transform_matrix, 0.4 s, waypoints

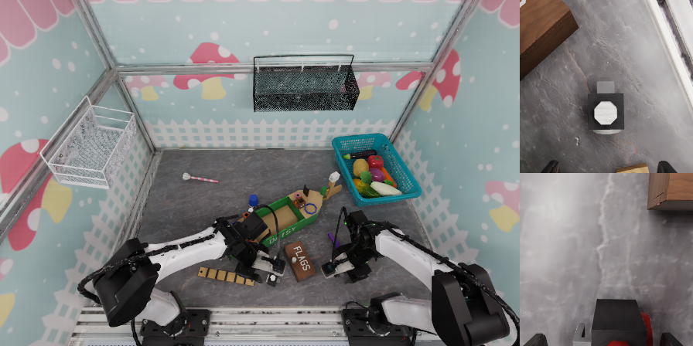R 146 -223 37, -11 24 -96, 93 37 -2, 67. L 133 41 77, -16 -44 -88, -92 38 -3, 57. Camera -118 47 886, 63 0 -78, 0 -100 0
right matrix: -0.352 0.929 -0.113 0.146 0.898 0.370 0.239 -0.223 0.264 -0.017 -0.964 0.037; gripper: 0.067
left matrix: -0.351 -0.923 -0.160 0.133 -0.809 0.385 -0.445 0.041 0.472 -0.026 -0.881 0.077; gripper: 0.057

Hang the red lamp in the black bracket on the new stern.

right matrix: -0.353 0.931 -0.092 0.150 0.898 0.364 0.246 -0.218 0.262 0.004 -0.965 0.026
left matrix: -0.351 -0.923 -0.160 0.133 -0.809 0.385 -0.445 0.041 0.472 -0.027 -0.881 0.077
